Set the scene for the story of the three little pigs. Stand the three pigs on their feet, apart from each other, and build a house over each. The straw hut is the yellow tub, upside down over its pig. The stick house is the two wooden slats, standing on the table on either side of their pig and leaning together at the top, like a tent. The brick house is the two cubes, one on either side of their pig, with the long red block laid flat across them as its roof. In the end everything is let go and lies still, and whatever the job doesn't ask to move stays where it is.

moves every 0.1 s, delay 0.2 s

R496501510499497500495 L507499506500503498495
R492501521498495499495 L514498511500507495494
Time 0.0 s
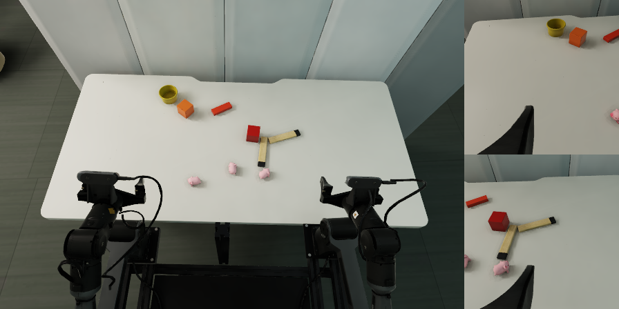C562 R582686331496552586600507501100 L431679328498554584600506498100

R486504532497492499491 L523497517499511492491
R483507538497491498494 L529495522499513490494
R484507533498492498500 L527496520499512491500
R482510532498492498494 L528496519499511490494
R479514532497491498494 L531496519499511489494
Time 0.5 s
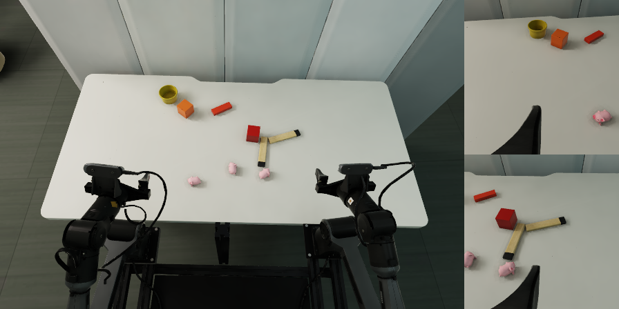C562 R577688342488556582599506510090 L438678333513555583599497486090

R477516533497490498500 L533496520499512488500
R475520531497490498494 L537497521498512486494
R474523529498490498495 L540497522497512485494
R478520523499491498500 L535498519497510486500
R479521519499492498500 L537500518496509486500
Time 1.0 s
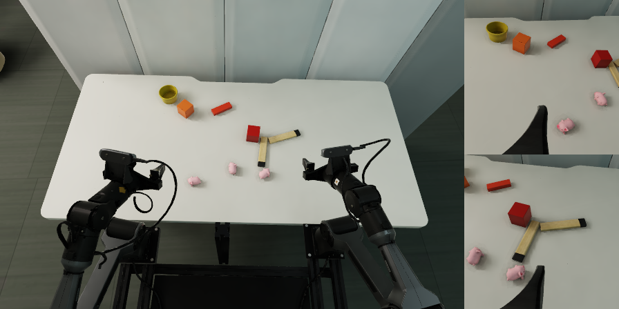C562 R569695353480561577598505521081 L449677339532555577595483473080

R479523516498492498500 L539502518495508485500
R481522514498493498500 L536502517494506486500
R481522511499493498500 L536505517492504486500
R481523509499493498500 L538508517491503485500
R482523508499493498500 L537510516491502486500
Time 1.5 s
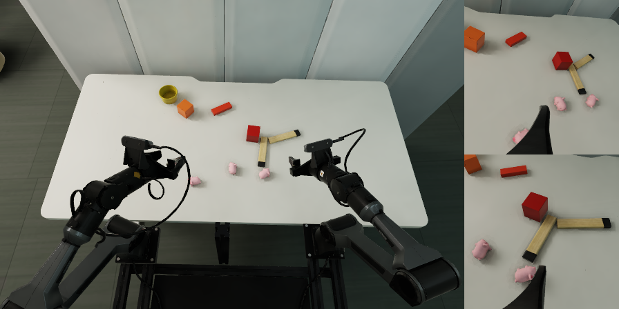C562 R561704360473565571595504531080 L464678345551553568586464464079

R484523506499494498500 L537515514490500487500
R485523504499494498500 L536520513490498490500
R485523503499494498500 L535523513489497491500
R486522501499494498500 L531528511488495493500
R488520500499494498500 L528532509489494496500
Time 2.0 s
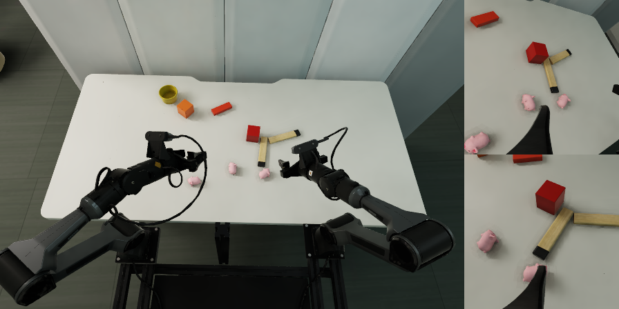C562 R554715362468568566592504540080 L480685351561554558578445470079

R489520499499494498500 L526536507489493497500
R489520498499495498500 L521539504490491499500
R489520497499495498500 L517541502490490502500
R490520496500495498500 L513543500491490505500
R494513498500496499500 L507530501495493505500
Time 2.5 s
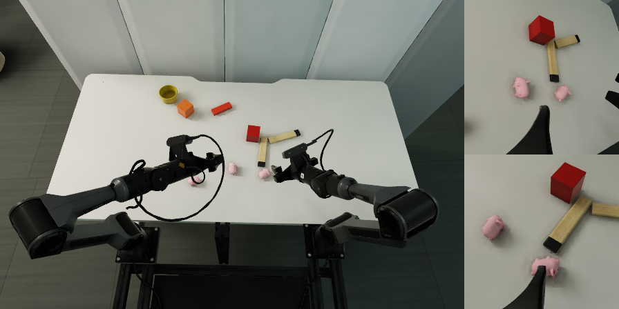C562 R549723362466571562589503546080 L490699353558562553578440484079

R495512497500496499500 L502531499497493507500
R494512496500496498500 L500535496498493509500
R494515495499496498500 L498542494496491511500
R494516494499496498500 L492544493497490514500
R495516494499496498500 L488543492499490515500
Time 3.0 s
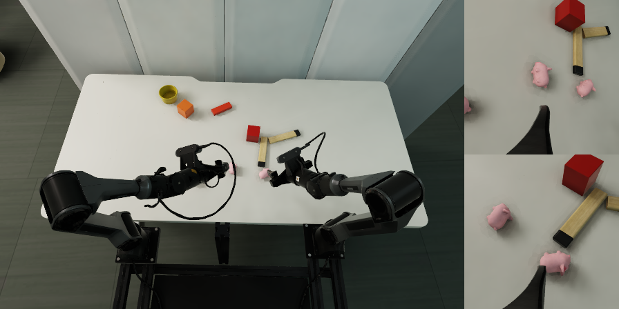C562 R546729360464573559586502551080 L492715351545571554585448499079

R495514494500496499500 L487537492501492515500
R496514494500496498500 L481535491503492517500
R496514494500496498500 L477534491504492518500
R497510495500497498500 L479525493504493515500
R498509496 L477521494505494515500
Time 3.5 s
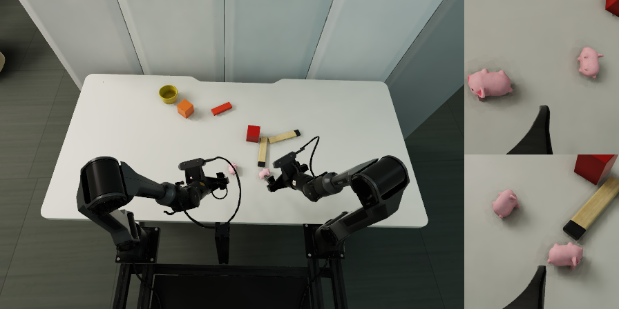C562 R544734358463574556584502554080 L488729348525578558593464507079

R499508496500498499500 L477517494506495515500
R499508496 L477515494506495514500
R499508496500498499500 L478512495506496513500
R499507495500497499500 L479508496506497512500
R500506495 L482506497506498511500
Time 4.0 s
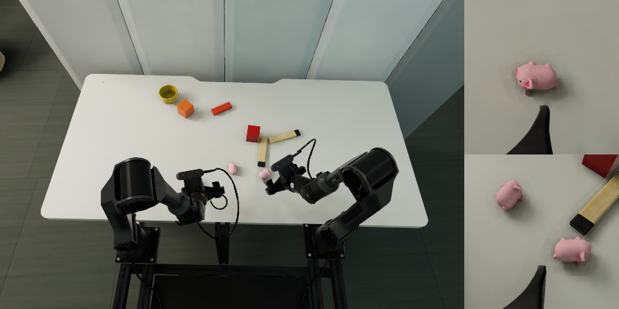C562 R543738357462575555583501556080 L480737346506577564598483512079

R500506495 L484504498505498510500
R499505496500498499500 L487503499504498508500
R499503497 L487502499504498507500
R500502498 L488502499505499507500
R501502499 L488501498505500508500
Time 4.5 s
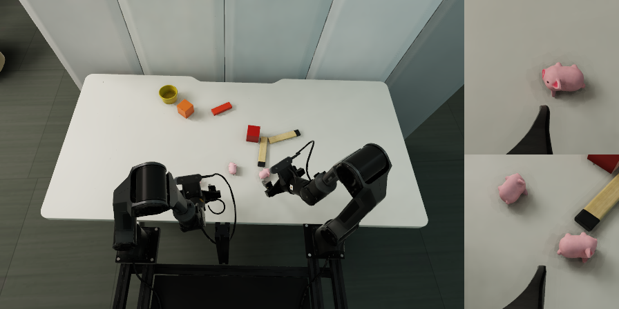C562 R543739356462575554582501557080 L475740345495572569599493515079

R501502499 L488501499505499507500
R501502499 L491500499503499505500
L493500500502499503500
L495499500
L496499500
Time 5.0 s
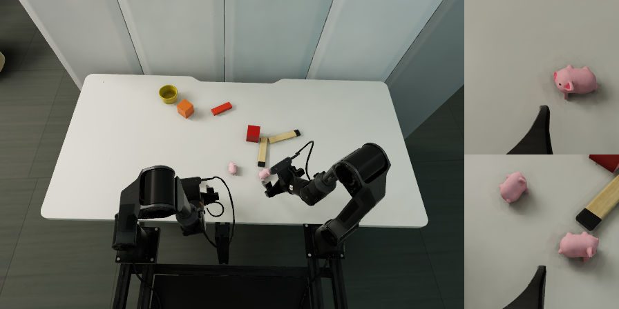C562 R543740356462575554582501557080 L473740345491569571599498515079

L496499500
L496499500
L497500500
L498500500
hold
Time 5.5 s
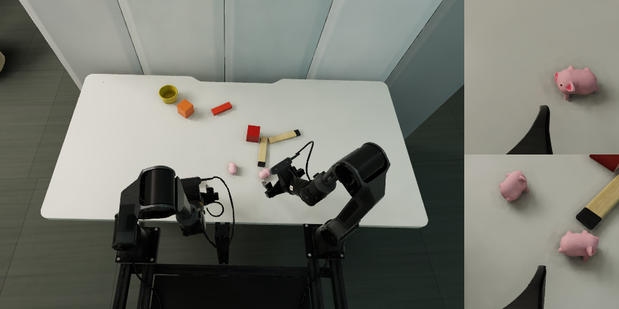C562 R543740355462575554582500558080 L472740345490569572599499515079

hold
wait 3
R497504504
R494509509
R490514514
R486515520
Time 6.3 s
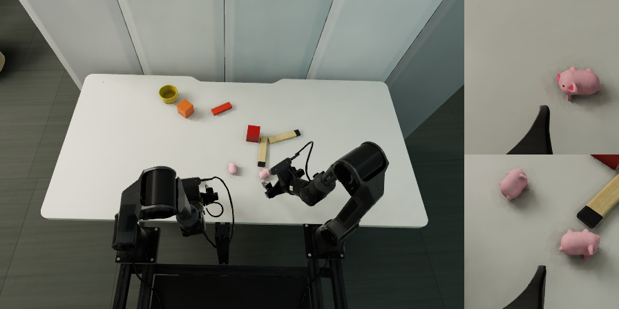C562 R543742355462576552581500558080 L472740345489568572599499515079

R485516522
R486517522
R488515520
R490512518
R492508514
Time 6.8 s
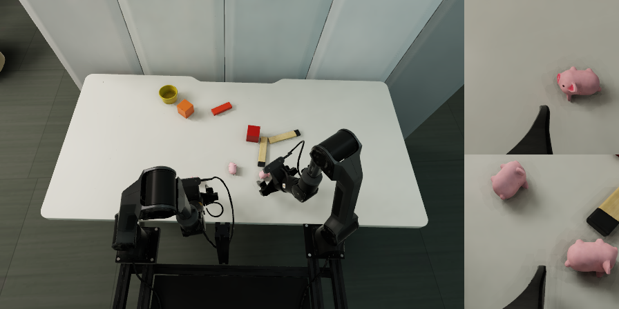C562 R539749360462577552581500559080 L472740345489568572599499515079

R493506512
R495502510501501501488
R497500508501501501488
R498499506501501501494
R499499505
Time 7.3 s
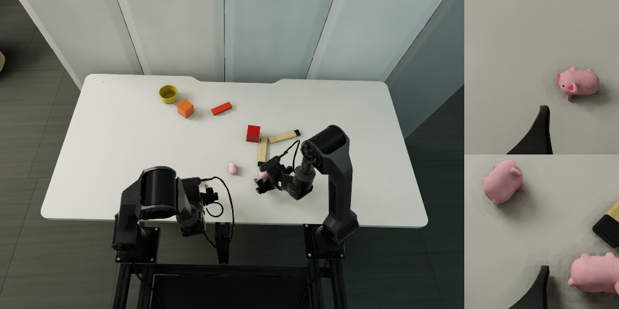C562 R536753364462576553581500559069 L472740345489568572599499515079

R498498505
R498498505
R499499504
R499499503
hold
hold
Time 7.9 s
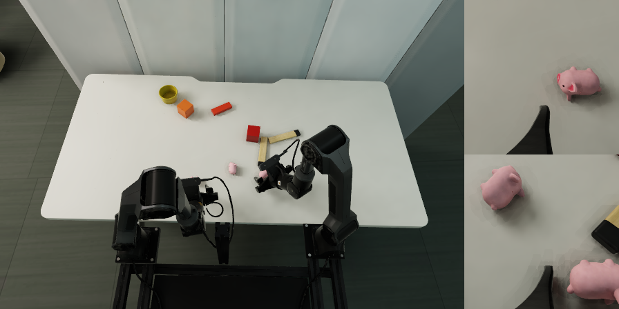C562 R536753365462575553581500558069 L472740345489568572599499515079

R501500500500501500472
R501500499500500500472
R501500499500500500484
R501500500
hold
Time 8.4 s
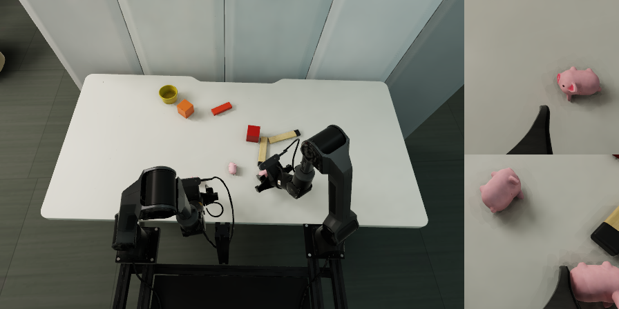C562 R536753365461575553581500558042 L472740345489568572599499515079

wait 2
R500495500
R500489500
R500479500
R500473499
R501472497
R502473496
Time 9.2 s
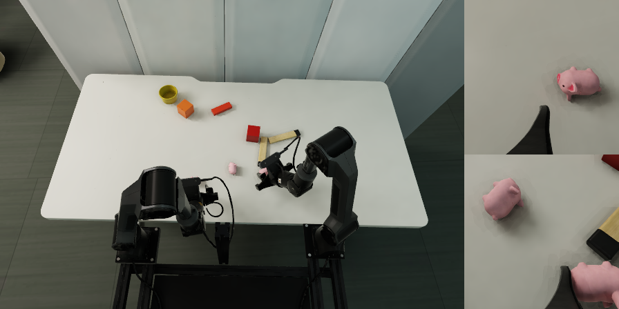C562 R536748366461575554581500558042 L472740345489568572599499515079

R502483496
R502492496
R501498497
R500499498
R500499498
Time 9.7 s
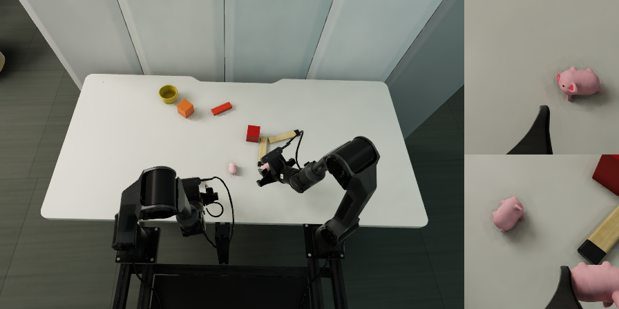C562 R536741366462575554582500558042 L472740345489568572599499515079

R500498498
R500499498
hold
hold
hold
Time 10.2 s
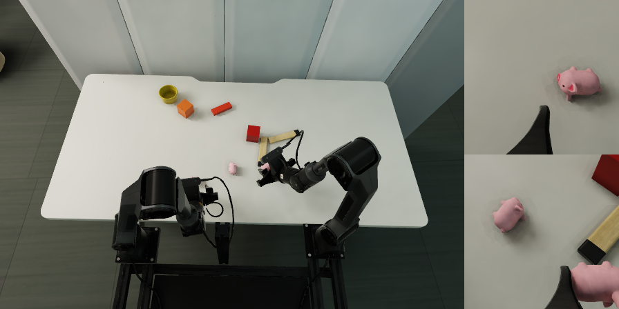C562 R536740365462575554582500558042 L472740345489568572599499515079

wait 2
R497501505498503501500
R494502509495507503500
R490502516492512505500
R486503522490515507500
R484505524487518508500
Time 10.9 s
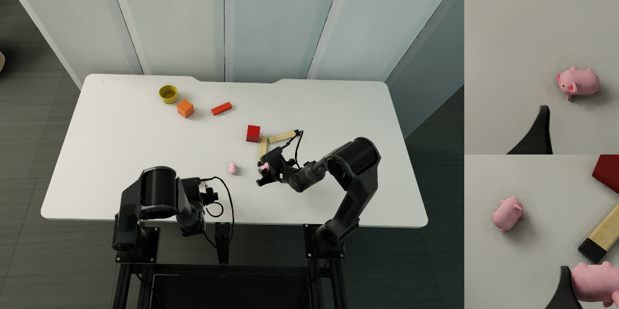C562 R535741367463576553584503554042 L472740345489568572599499515079

R483506525486519509500
R482506524485520510500
R482505524485520510500
R482504523485521510500
R482504522485521510500
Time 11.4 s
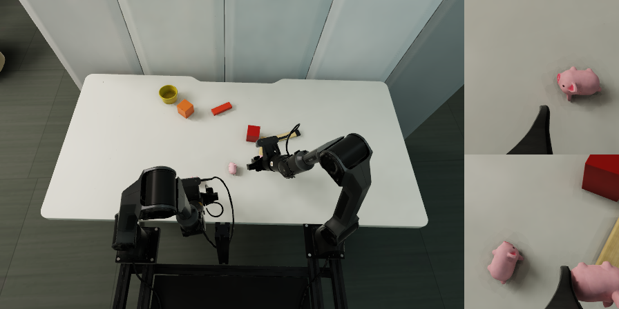C562 R530742375466581549593519532042 L472740345489568572599499515079

R482504521485521510500
R481503519485521510500
R480502518485520509500
R479502517484520509500
R478501516484520509500
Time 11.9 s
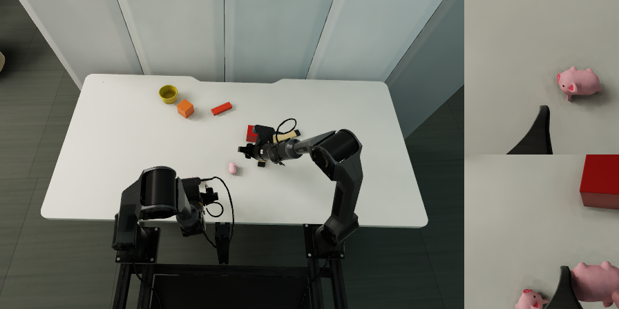C562 R522743384468585541593536497042 L472740345489568572599499515079

R478500515484520510500
R478500514484519509500
R478501513485518509500
R477502512484519509500
R477503510483519509500
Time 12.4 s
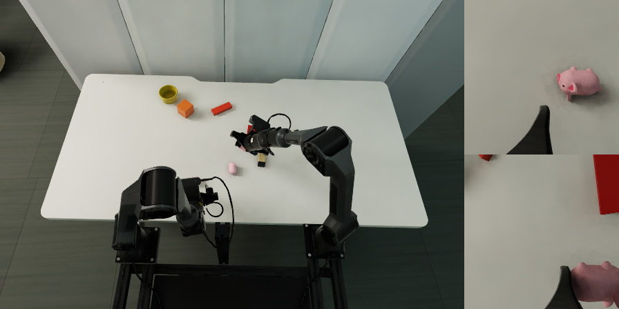C562 R514742390467588533584544469042 L472740345489568572599499515079

R475503509482518510500
R474504508482518510500
R473504507482517510500
R473504506482517510500
R472503505481516510500
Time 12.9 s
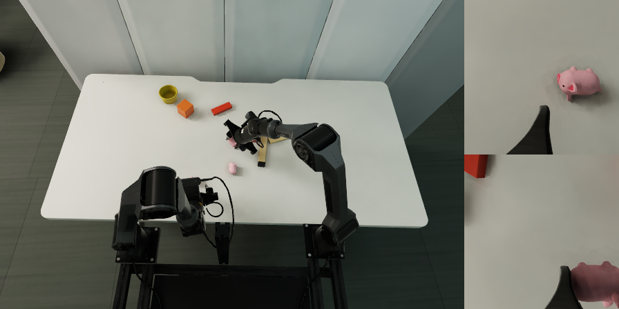C562 R505743394462590522567543440042 L472740345489568572599499515079

R471501504480516510500
R470500502480515510500
R470499501480514510500
R470498499479514510500
R470497498478513510500
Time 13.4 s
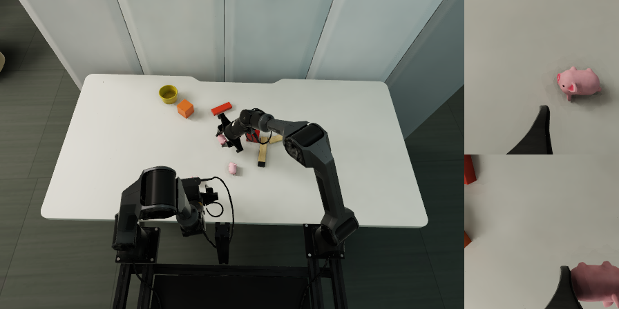C562 R494744396453588510546534418042 L472740345489568572599499515079

R470496496478512510500
R470496495478511510500
R474501495480509508500
R477505495482507507500
R483513496486505505500
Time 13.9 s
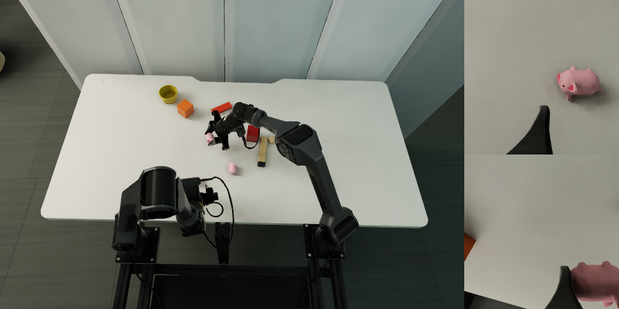C562 R482742396441581497527516405042 L472740345489568572599499515079

R489517497490504503500
R493516498494503502500
R496514499496502501500
R497511501
R497510502
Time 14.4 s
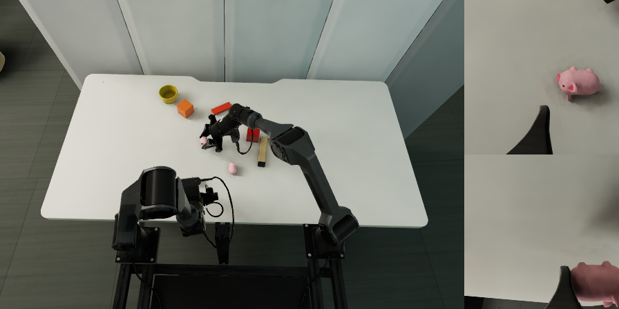C562 R477747395437577489521503402042 L472740345489568572599499515079

R498510503
R498507503
R498507504
R498508504
R498507504
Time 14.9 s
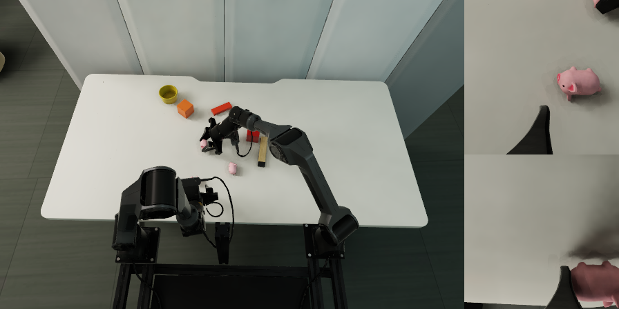C562 R477751394437576487521500402042 L472740345489568572599499515079

R499505504
R499503504
R499502504
R499502504
R499502504
